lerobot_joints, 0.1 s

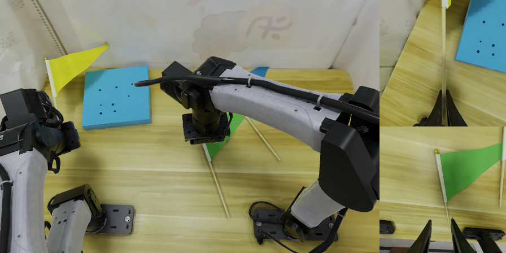R joints 51 96 73 -68 1 42, 184 -26 98, -1 -2 -100, 15 -99 2, 30. L joints 23 44 33 -52 -1 1, 174 330 96, 40 20 -89, 40 -92 -3, 5. Camera -78 -5 715, 44 3 -90, 3 -100 -1
{"right_j1.pos": 50.9, "right_j2.pos": 96.3, "right_j3.pos": 72.6, "right_j4.pos": -68.4, "right_j5.pos": 0.9, "right_j6.pos": 42.2, "right_grip.pos": 33, "left_j1.pos": 23.1, "left_j2.pos": 44.4, "left_j3.pos": 32.6, "left_j4.pos": -51.9, "left_j5.pos": -1.1, "left_j6.pos": 0.6, "left_grip.pos": 5}

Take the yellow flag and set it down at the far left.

{"right_j1.pos": 52.9, "right_j2.pos": 89.1, "right_j3.pos": 62.1, "right_j4.pos": -64.0, "right_j5.pos": 0.4, "right_j6.pos": 37.5, "right_grip.pos": 34, "left_j1.pos": 30.0, "left_j2.pos": 48.9, "left_j3.pos": 28.2, "left_j4.pos": -44.7, "left_j5.pos": 3.9, "left_j6.pos": 8.1, "left_grip.pos": 0}
